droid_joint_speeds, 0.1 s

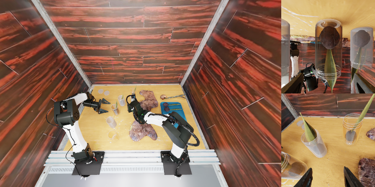R joints 46 103 57 21 15 20, 384 26 140, 79 44 -43, 39 -90 -20, 53. L joints 12 124 88 -78 63 -63, 363 233 108, 0 -91 -42, 100 1 -1, 82. Camera -46 -66 797, 64 0 -77, -1 -100 -1

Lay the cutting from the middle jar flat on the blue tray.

[0.51, 0.13, -0.16, 0.69, 0.19, -0.38, 0.42, 0.00, 0.00, 0.00, 0.00, 0.00, 0.00, 0.10]
